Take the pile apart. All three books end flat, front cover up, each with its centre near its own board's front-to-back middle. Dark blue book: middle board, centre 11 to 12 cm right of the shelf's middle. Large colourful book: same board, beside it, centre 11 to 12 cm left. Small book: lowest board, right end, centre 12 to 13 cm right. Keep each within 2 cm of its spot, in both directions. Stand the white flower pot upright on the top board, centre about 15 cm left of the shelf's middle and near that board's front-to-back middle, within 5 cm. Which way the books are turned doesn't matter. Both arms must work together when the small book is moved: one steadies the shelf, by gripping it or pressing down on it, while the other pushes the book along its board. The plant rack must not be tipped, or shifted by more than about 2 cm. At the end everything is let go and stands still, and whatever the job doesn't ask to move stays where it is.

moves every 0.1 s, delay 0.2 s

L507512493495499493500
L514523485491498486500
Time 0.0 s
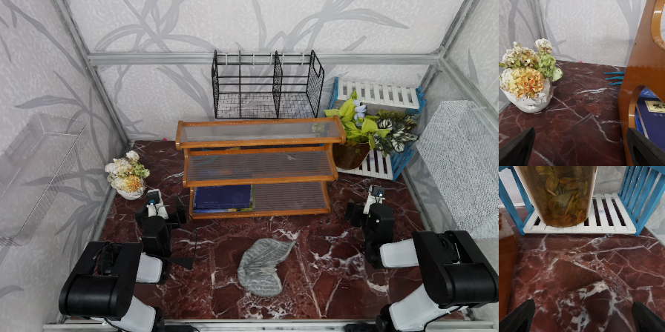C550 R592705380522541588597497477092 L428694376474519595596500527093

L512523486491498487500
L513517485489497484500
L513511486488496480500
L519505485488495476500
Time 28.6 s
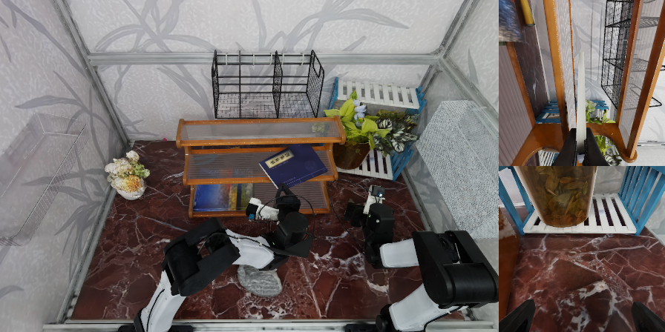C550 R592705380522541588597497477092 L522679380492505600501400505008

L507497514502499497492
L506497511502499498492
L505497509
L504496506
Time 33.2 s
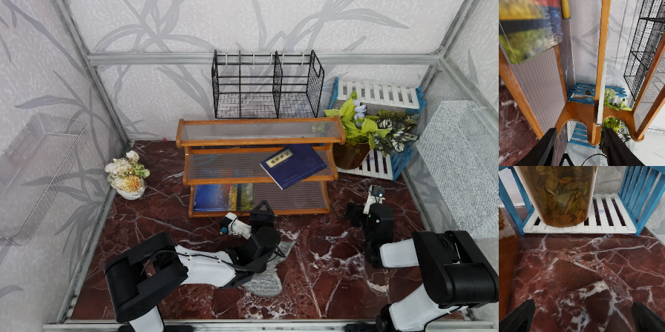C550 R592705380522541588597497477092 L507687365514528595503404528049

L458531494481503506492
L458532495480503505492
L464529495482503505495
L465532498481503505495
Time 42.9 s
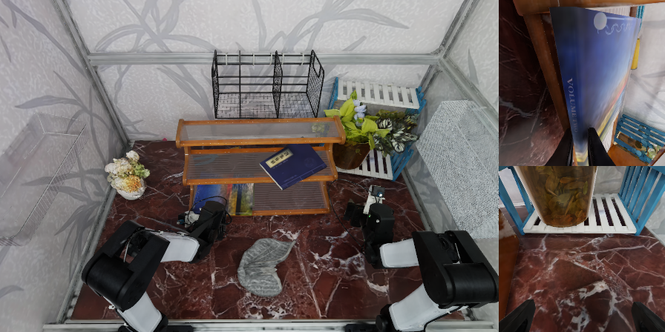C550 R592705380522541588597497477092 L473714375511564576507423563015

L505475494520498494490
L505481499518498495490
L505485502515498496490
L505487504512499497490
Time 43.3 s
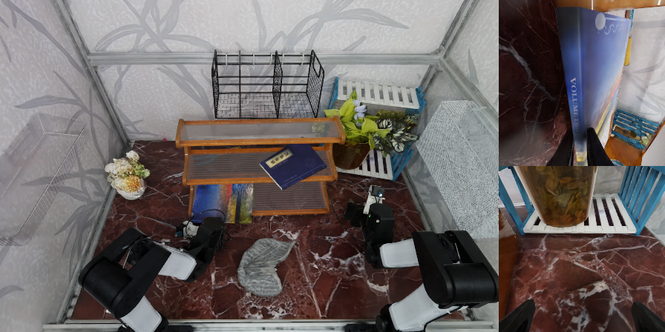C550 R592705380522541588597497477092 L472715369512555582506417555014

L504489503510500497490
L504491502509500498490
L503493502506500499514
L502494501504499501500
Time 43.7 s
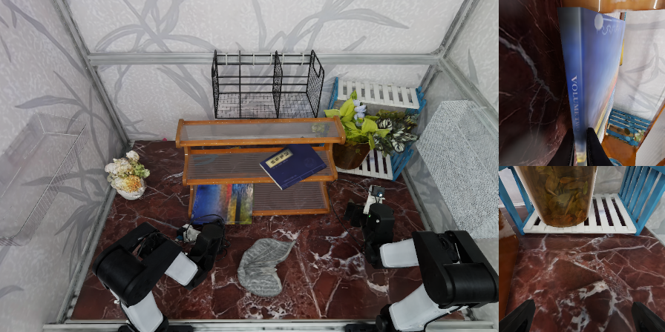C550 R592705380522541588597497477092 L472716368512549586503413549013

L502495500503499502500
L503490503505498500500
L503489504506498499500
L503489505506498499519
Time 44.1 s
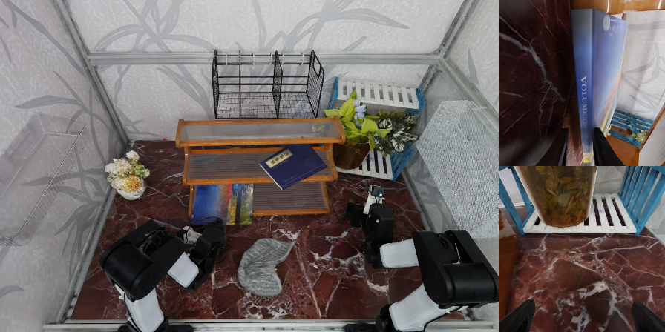C550 R592705380522541588597497477092 L472717367510549587505413549026

L504489505506498498519
L504486506506498498510
L504487505505499498500
L504488505505499498500
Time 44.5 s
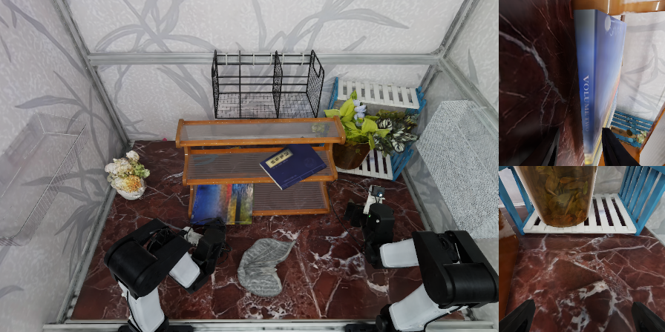C550 R592705380522541588597497477092 L472718368509548587505412548044

L504488505505499498500
L503489505504499498500
L503489505504500498500
L503489505504500498500
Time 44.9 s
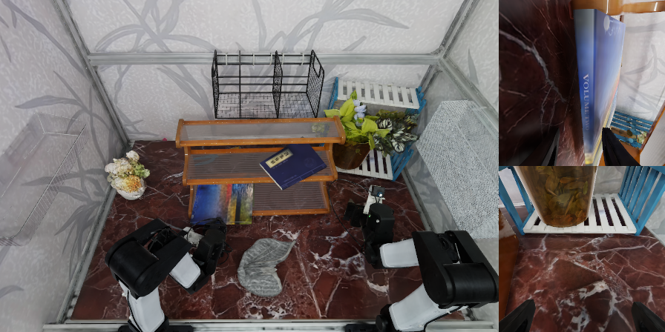C550 R592705380522541588597497477092 L472718367508548588505412547044

L503489505504500497500
L503490505504500497500
L503490504504500497500
L503490504503500497500
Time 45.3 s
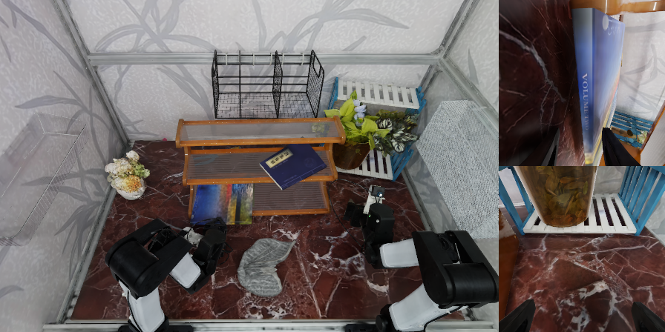C550 R592705380522541588597497477092 L472718367508548588506412547044

L502492504503500498500
L502493503
L501496501
hold
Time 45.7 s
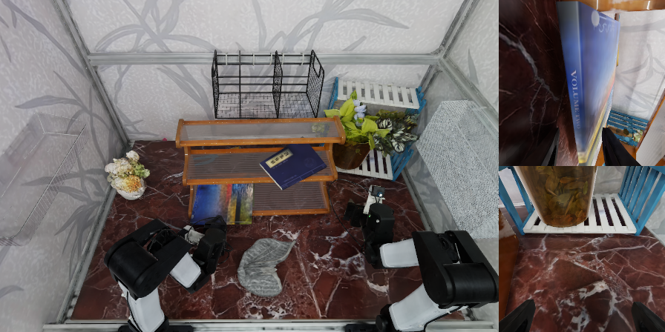C550 R592705380522541588597497477092 L473716368509545589504411545044

hold
hold
hold
hold
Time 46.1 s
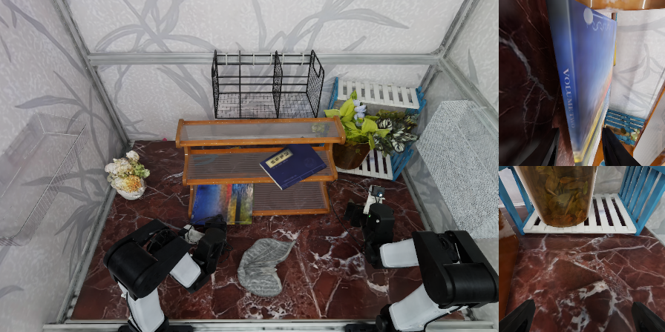C550 R592705380522541588597497477092 L473715369509544589503410544044

L498502504499498500500
L498503509499496500500
L498501514500495500500
L498503515500494500500
L496504509501495501491
L495500504503496500491
L494495500505497499485
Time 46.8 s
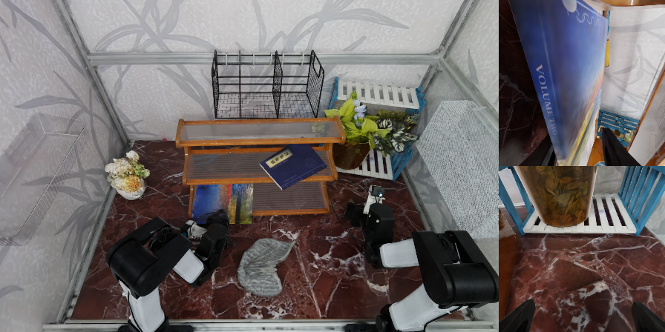C550 R592705380522541588597497477092 L475713373507541591502409541041

L495490499508498499490
L495487497509498500484
L495484496510498500489
L496485495507498501487
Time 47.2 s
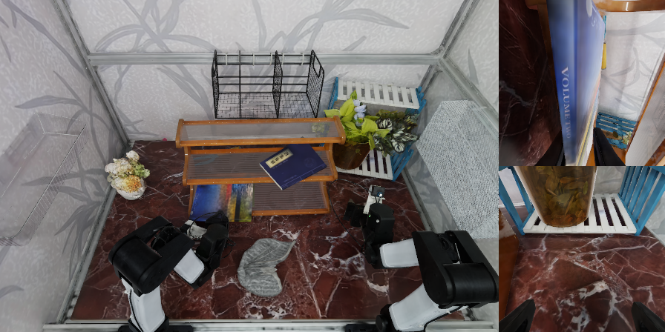C550 R592705380522541588597497477092 L474712373506538592501408538024

L497486494505499501492
R492493494501501508494 L497486493501499502487
R484485488502503517494 L495488492498499502489
R478474485505503524491 L495488481495498502491
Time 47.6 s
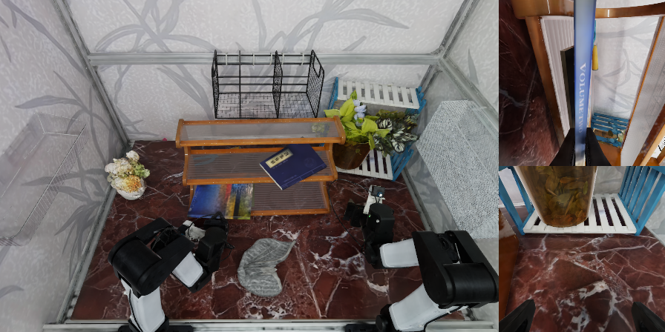C550 R592705380522541588597497477091 L473708372504533594502405533010

R476470484506503527494 L495487473494498502492
R479477484504503526491 L500483464498499501492
R480484484502502525494 L503481463502500499492
R484491487500502520500 L501486470504499498492
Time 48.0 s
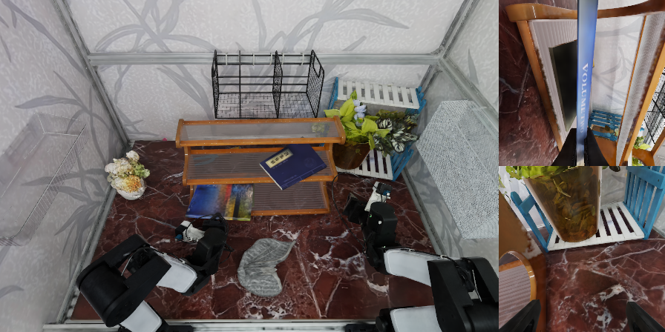C550 R585691377515535593595523476079 L474700364506535593505406535008

R485490489500502519494 L500488469505499498492
R484487490501501519494 L500487467506498498492
R486483492502502518500 L502485467507499497492
R486477495504502518494 L504480468508499496492
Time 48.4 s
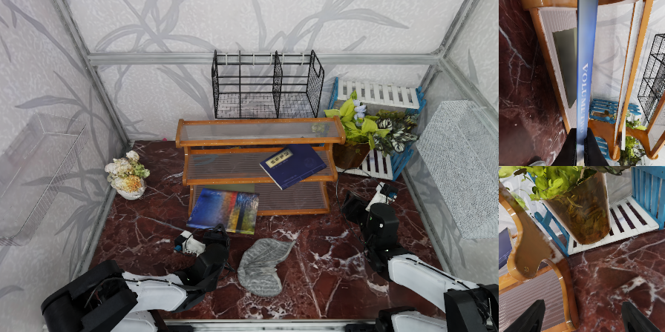C550 R581686374509534593589539477072 L476699354510534593509406533008

R485475497504502518495 L503479469509499496492
R485473498504503517500 L503479468509499497492
R486473499504503517495 L501472473510499496492
R488474500504504517495 L499465479512499495492
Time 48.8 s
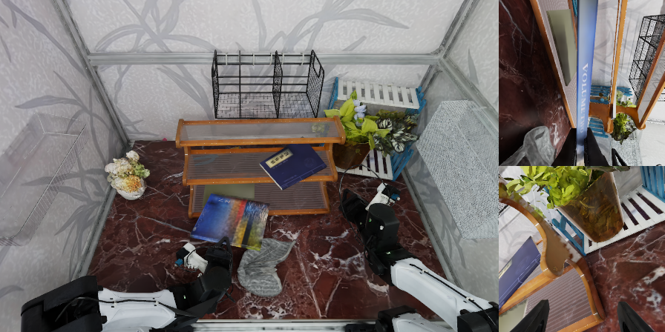C550 R576679372503532595581555479066 L482694341519528594510404526008

R488476500504504517500 L498459483513499494492
R492481500503504513500 L497467489511498496492
R491479500504504514495 L497462494512498494492
R490476501504504515495 L497457498513499493492
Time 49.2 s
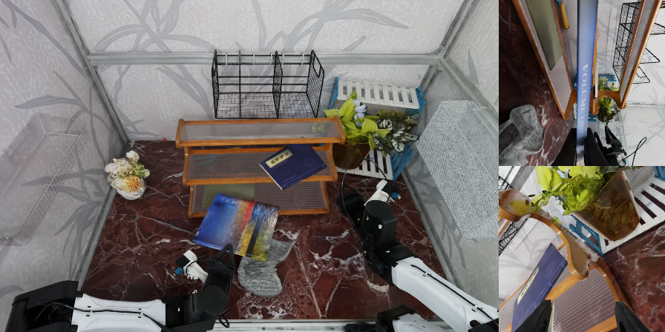C550 R571672372498528596571568481061 L485685333526517595508402516008

R486472502505503517500 L498448498515502490492
R491477502504503513500 L499457498511502490492
R487476503504504516495 L499461512510502490492
R482474505504504519495 L500467526509501491492
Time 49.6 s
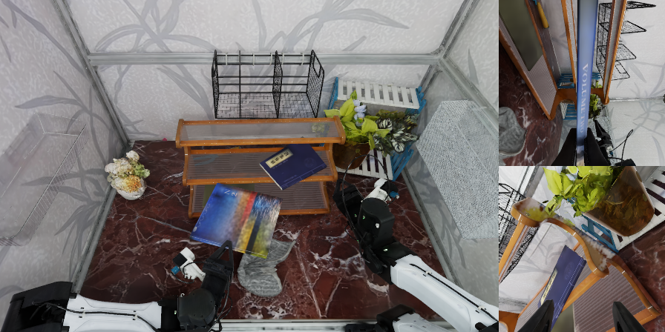C550 R566666373495524597559579484057 L484673332527504596504400503008

R477471507505503521493 L499475538507499492492
R479474508504504521495 L502480540505500491492
R483477508504504520500 L508482538504502491492
R482476508504504520500 L508481539504502490492
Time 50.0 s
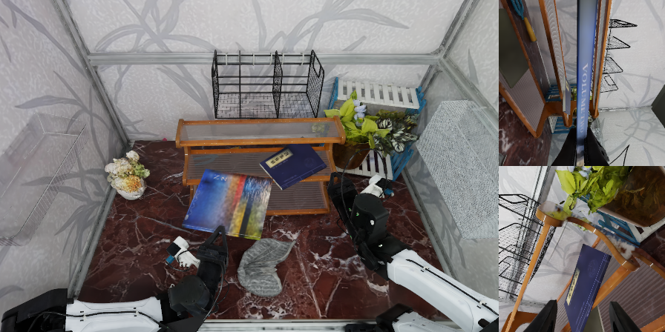C550 R560660374491520598547587486049 L480670341518500598503400499008

R482474509504504520500 L506477540506501488492
R481474509504503520500 L504475540507500487492
R480474511504502520492 L504477540507499488492
R478475513504502520492 L503478541507499488492
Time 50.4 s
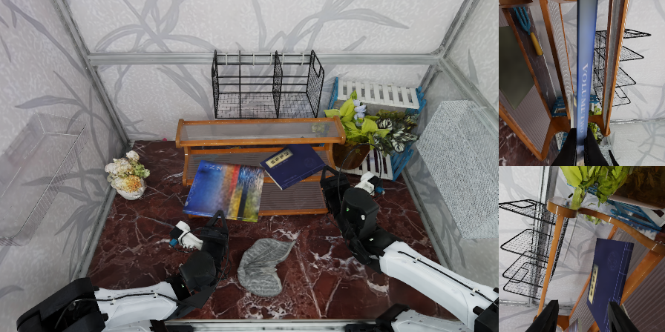C550 R553655376489517598531594487048 L478674354511504599507400503008

R479476512504501519500 L504477537508499488492
R480479517504501516500 L503481537507499489492
R484482519503501513500 L504483534507499490492
R485485521503501510500 L504485532507500490492
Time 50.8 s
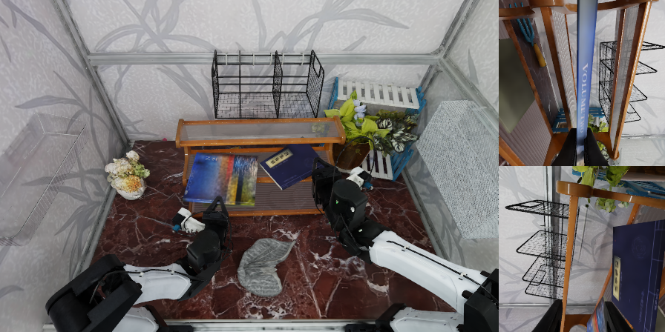C550 R546650380486513598514598489041 L476676367504507600507400506008

R489488515503501507500 L505482523508501490492
R493490513503501505500 L505481519509501490492
R496492513502501503500 L505481517509501491492
R496492514502501503500 L505482518508501491492
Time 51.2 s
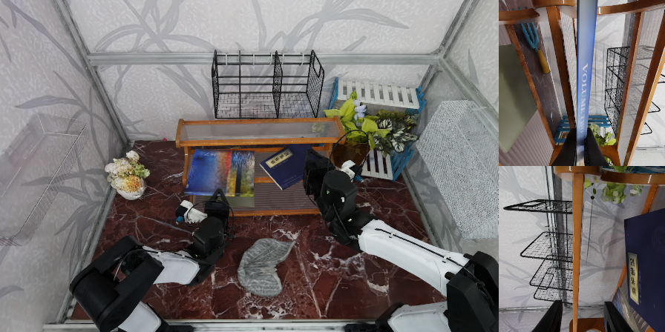C550 R542649385485511598506599490041 L475680375501509600507401509008

R497493513 L503483517507501492492
R498494511 L502485517506500493492
R500494511 L502486514506500493492
R500494511 L504487513506501494492
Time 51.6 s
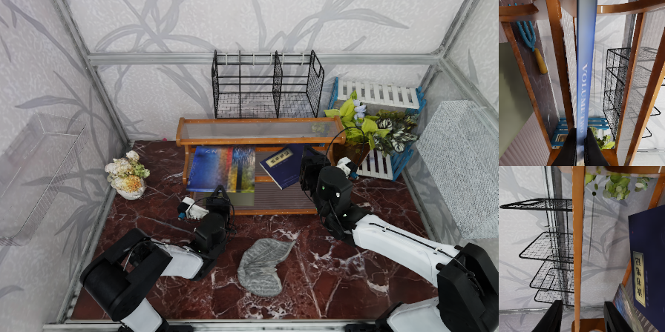C550 R540648388485510598504599491041 L475680379500508600505400508008

R499494511 L503489513505501494492
R498494509 L503489512505501495492
R499494507 L503489509505501495492
R500494505 L503488507505501495492
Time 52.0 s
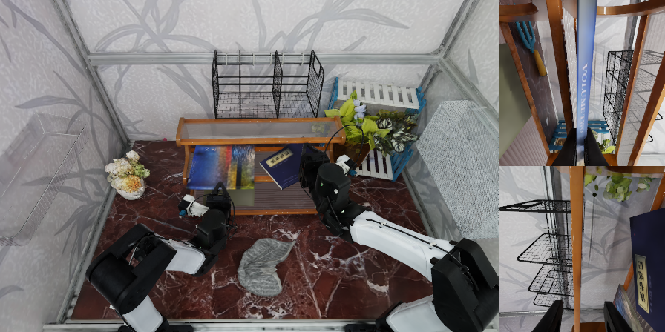C550 R540648391486510599504599491041 L475681382499508600503400508008

R500494504 L503488506505501496492
R500494504 L503488506505501496492
R500494504 L503488506505501496492
R501495503 L502488504505501496492
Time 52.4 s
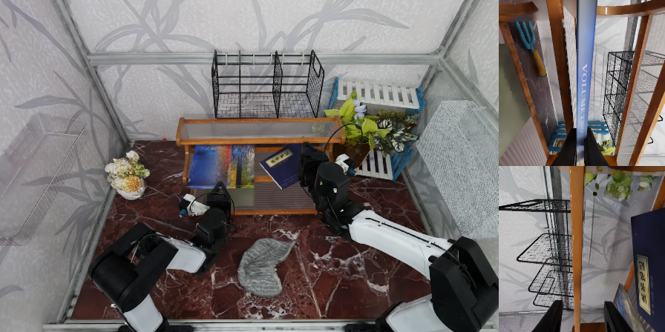C550 R540648391486510599504600491041 L475681382499508600503400508008

R501497502 L502488502505501496492
L502488501504501496492
L502489501504501497492
L501492501503501498492
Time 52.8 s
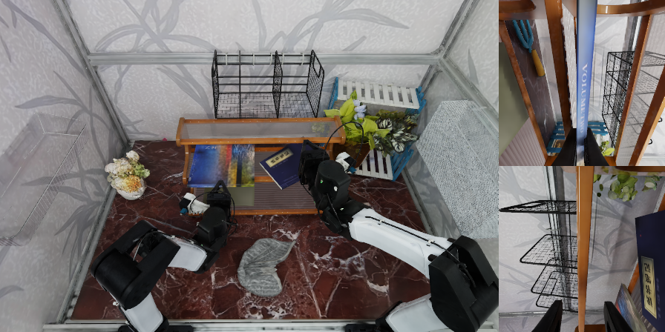C550 R540647392486508599503600492041 L476680383499506600501400506008

L500495500
L500498500
hold
hold
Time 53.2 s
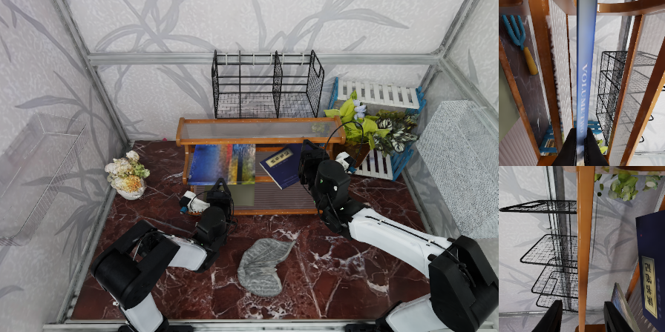C550 R540647392486508599503600492041 L476678384500503600499400503008

hold
L500504500501499499492
L501507501503497498492
L501511501502497499492
L501511500
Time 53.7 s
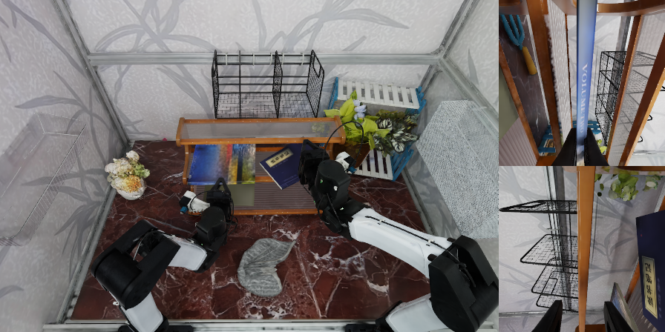C550 R540647392486508599503600492041 L476678384500502600498400502008

L500507499500498500492
L500503498
L501504498500499501514
L501506498499499501507
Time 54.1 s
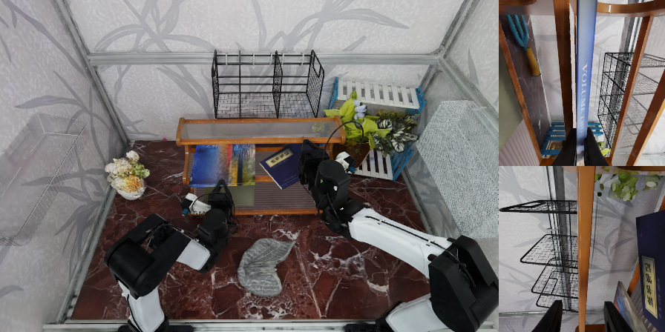C550 R540647392486508599503600492041 L476681385499502600498400502008

L501506498498499502525
L501513498495499504517
L501516496493499505531
L501515495493499505520
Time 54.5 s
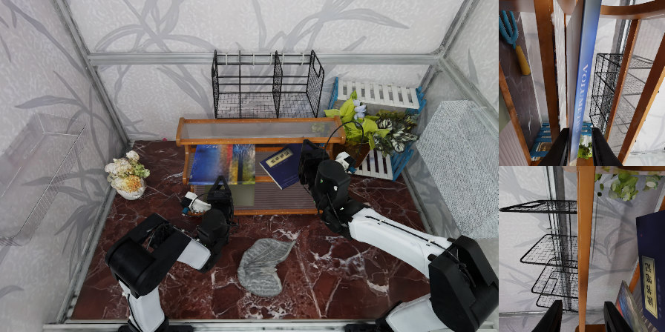C550 R540647392486508599503600492041 L476678385499497600494400497029

L500515495493499505511
L499516496493499505500
L499518497493499506500
L499519497492500506500
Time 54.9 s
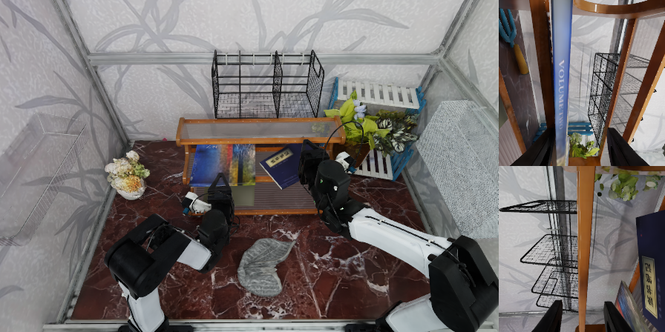C550 R540647392486508599503600492041 L477677384498496600494400496054

L499519497492500506500
L499519497492500506500
L499520497492500506500
L499520497493500506500
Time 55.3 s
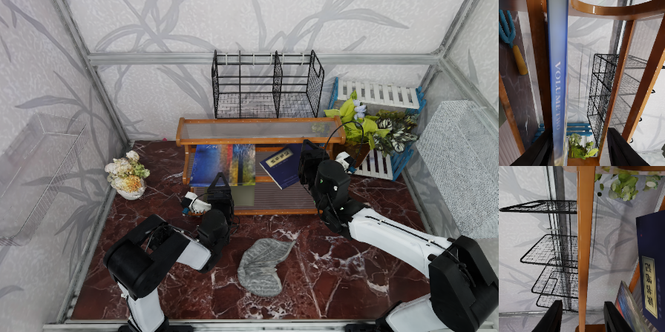C550 R540647392486508599503600492041 L477677384498496600494400496054

L499517498494500505500
L499511499496499503500
L500506500
L500503500
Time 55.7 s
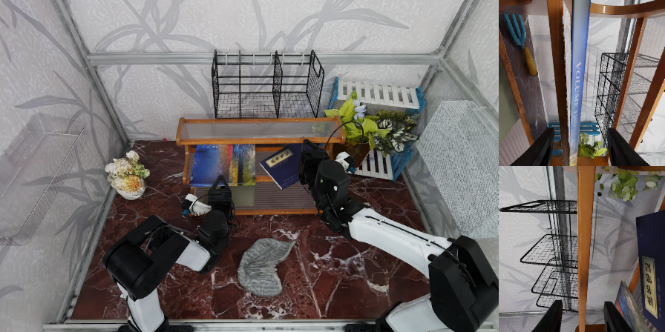C550 R540647392486508599503600492041 L476680384498501600498400501054

hold
hold
L498501486499500501500
L496503471497501501500
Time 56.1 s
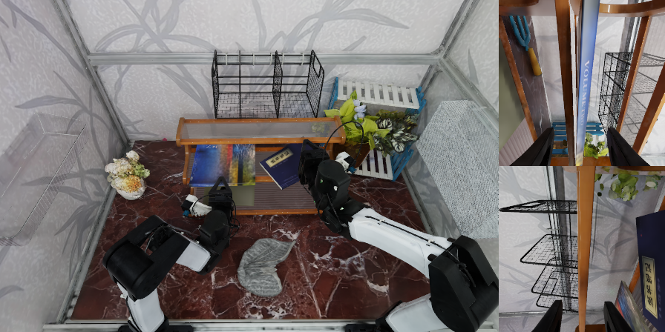C550 R540647392486508599503600492041 L477682384498503600499400503054

L494506460494501502500
L492505458492500502500
L493506472493499502500
L486520478488497505500
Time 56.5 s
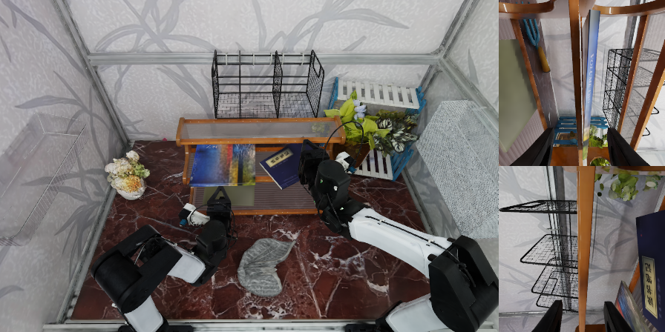C550 R540647392486508599503600492041 L476683372501507600502400507054

L479532482482494508500
L480531485483495507500
L478530488482494506495
L476535492480494507495
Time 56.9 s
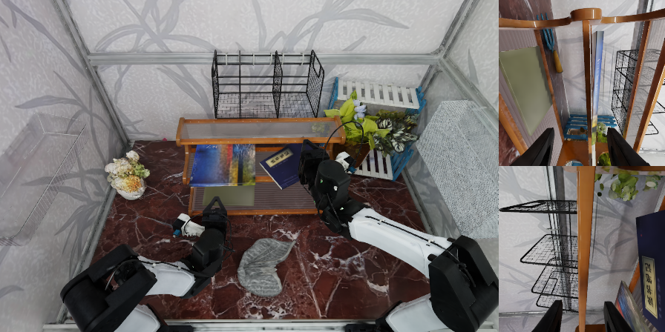C550 R540647392486508599503600492041 L472686366497518598506402518054

L473539495478493507494
L472538498477493505500
L476535506477495503490
L479532514478496500492
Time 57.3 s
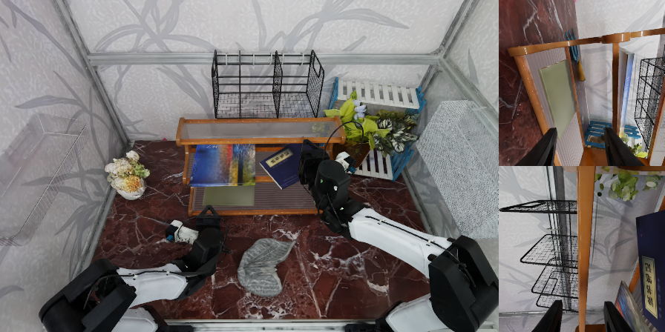C550 R540647392486508599503600492041 L465694364491534594512407534048

L484529524481498498483
L489531531483499498487
L496523525487501497492
L498517527491501497486
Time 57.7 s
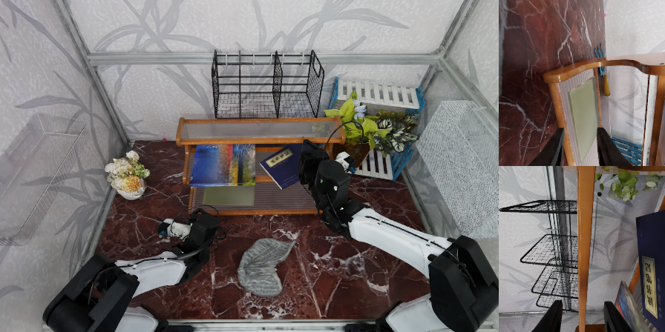C550 R540647392486508599503600492041 L457703369483551584511416553031

L498511528494501497486
L496512530495500498493
L497508521496500498500
L499506518497501498486
